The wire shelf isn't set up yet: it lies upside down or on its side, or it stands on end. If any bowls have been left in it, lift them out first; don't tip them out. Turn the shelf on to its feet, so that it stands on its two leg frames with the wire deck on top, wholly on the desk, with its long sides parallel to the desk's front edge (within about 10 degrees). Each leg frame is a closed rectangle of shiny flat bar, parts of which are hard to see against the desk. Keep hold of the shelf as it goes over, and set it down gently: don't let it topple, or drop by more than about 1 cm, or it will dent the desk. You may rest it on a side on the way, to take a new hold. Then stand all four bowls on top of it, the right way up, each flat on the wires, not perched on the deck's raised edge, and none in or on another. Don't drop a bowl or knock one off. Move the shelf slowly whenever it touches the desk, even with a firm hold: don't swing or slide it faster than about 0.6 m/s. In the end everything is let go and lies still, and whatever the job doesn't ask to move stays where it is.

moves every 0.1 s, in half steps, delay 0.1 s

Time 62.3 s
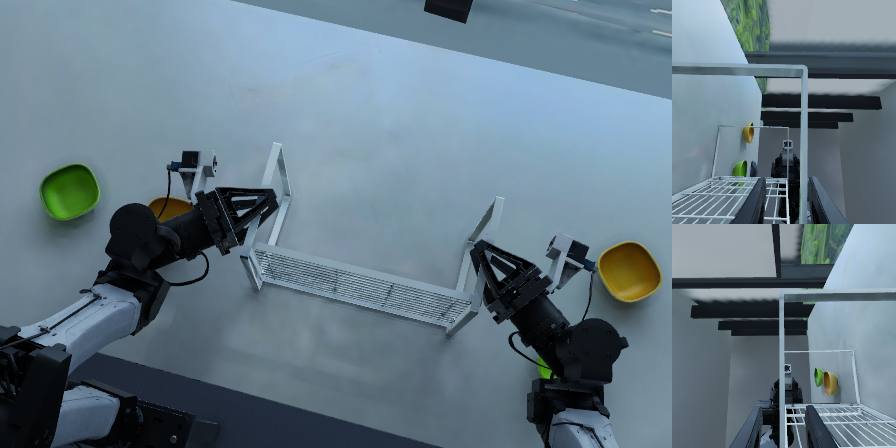C571 R546710315440500580501600501032 L478711330590507543506400504032

R505496513 L501480514503496497500
R505498511 L501482512
R504498509 L500482510
R502498510 L502482510
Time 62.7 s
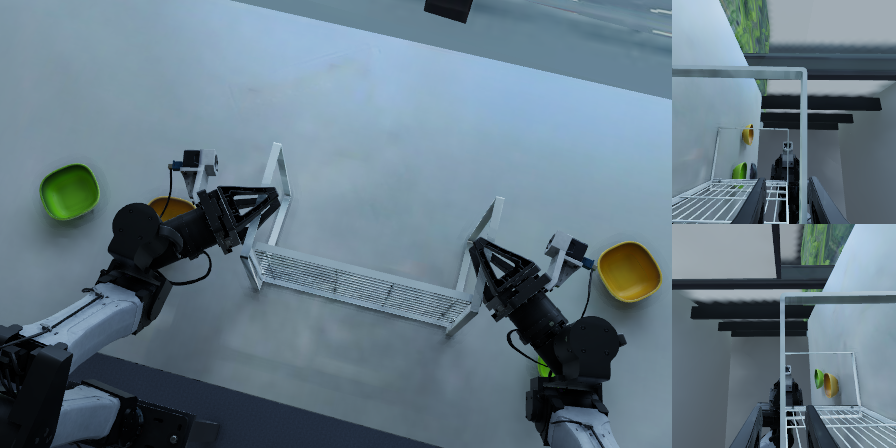C571 R546710316441500581501600502032 L479710330589507544506400503032

R502498508 L502486508
R503498505 L500492506
R502498501500500500467 L500498502500500498468
R502500501500500500467 L500500500500500498468
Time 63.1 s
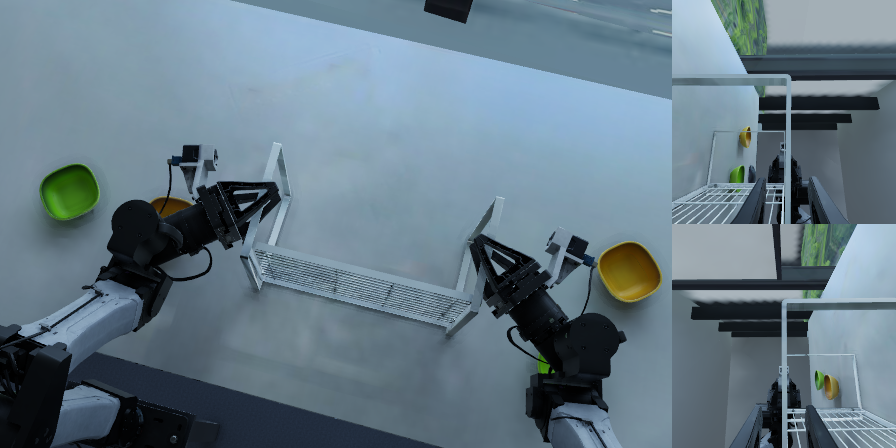C571 R546710317441499581502600502023 L479708331589506545505400502022

R500500500500500500487 L500500500500500498487
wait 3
R500488500 L500488500
R500480500 L500480500
R500470500 L500468500
